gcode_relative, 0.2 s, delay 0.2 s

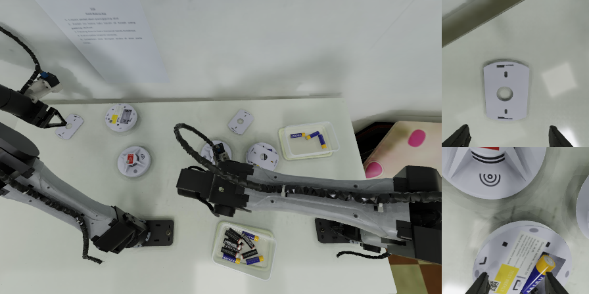R 124 37 62, 21 -10 -97, 28 -95 16, 49. L 339 591 76, 12 -7 -99, -46 -89 1, 71. Camera 43 73 624, 33 -1 -94, -2 -100 0

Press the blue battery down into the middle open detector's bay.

T1 G91 G1 X0.1 Y-0.4 Z0.0 A0.0 B0.0 C-0.2 S50.3
T2 G91 G1 X0.0 Y0.0 Z0.0 A0.0 B0.0 C0.0 S71.9
